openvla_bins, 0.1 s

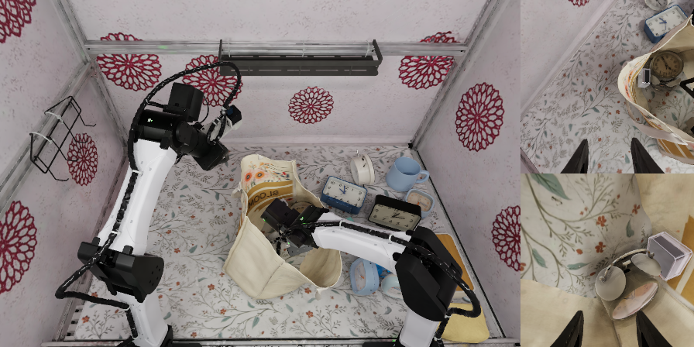R 99 178 895, 6 19 98, -31 -93 20, 49. L -102 -51 766, 35 13 93, 64 69 -34, 41. Camera 891, 0 -64 -77

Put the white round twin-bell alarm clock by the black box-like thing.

128 127 129 128 124 99 147 128 128 128 128 128 128 112
